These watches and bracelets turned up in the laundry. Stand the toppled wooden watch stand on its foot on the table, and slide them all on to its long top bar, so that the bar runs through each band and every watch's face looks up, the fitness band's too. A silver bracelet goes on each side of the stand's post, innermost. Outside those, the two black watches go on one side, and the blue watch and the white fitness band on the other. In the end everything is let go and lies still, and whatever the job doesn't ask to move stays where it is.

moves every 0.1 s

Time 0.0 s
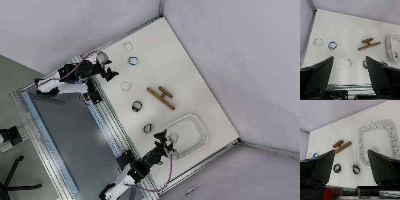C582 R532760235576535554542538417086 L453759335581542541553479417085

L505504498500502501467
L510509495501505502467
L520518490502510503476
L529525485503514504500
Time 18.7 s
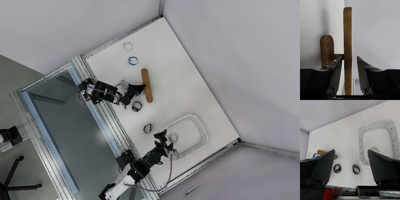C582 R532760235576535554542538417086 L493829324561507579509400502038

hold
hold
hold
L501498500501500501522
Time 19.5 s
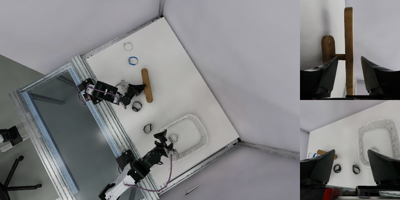C582 R532760235576535554542538417086 L493830324561507579511401501059

L495494500
L487494500499500497500
L479494500499500496500
L478492501498500495500
L482490502498499494500
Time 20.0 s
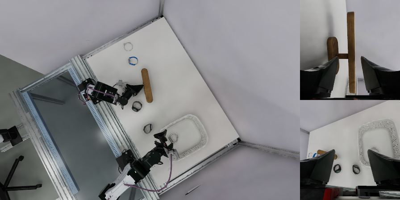C582 R532760235576535554542538417086 L488831323561507579512401500059

L489486502498499494500
L492481501497499494500
L492470500498499495500
L490459500498499496500
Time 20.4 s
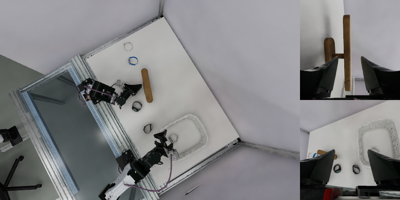C582 R532760235576535554542538417086 L486825323561505579507400501059

L488464500
L488475501501500503500
L486498502505501512525
L485512502508502519525
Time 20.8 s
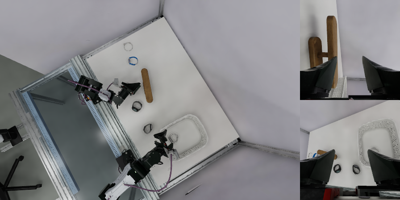C582 R532760235576535554542538417086 L484815323561504579505400502075

L483517502511503524518
L482518501512504526500
L481519501514505529500
L481521500514506530500
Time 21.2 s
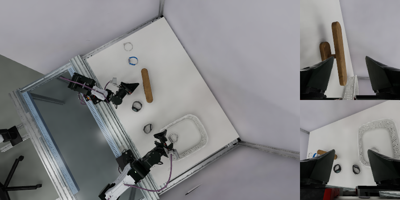C582 R532760235576535554542538417086 L480817323562509578523403492084

L480523500515506531500
L480524500515507532500
L479526500515507533500
L478525501515507533500
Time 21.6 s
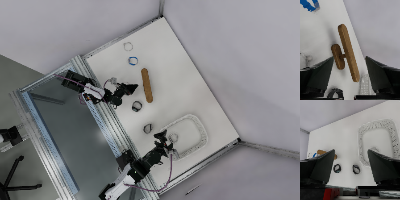C582 R532760235576535554542538417086 L476820323563515577545413480084

L478524501514506532500
L479522501514506532500
L480520500514506531500
L481516500514506530500
